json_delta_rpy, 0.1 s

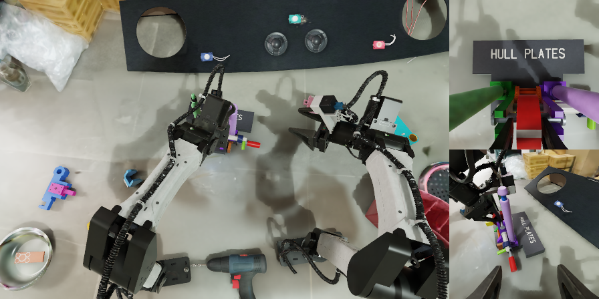R 330 -214 224, 57 75 -35, 79 -61 -1, 59. L 379 7 124, 46 -14 -88, -33 -94 -2, 30. Camera 87 17 829, 30 -5 -95, -15 -99 0

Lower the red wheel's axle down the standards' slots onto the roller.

{"right": {"grip": 0.64}, "left": {"position": {"x": -4.0, "y": 1.6, "z": 2.9}, "rotation": {"roll": 0.6, "pitch": 0.4, "yaw": 0.1}, "grip": 0.37}}
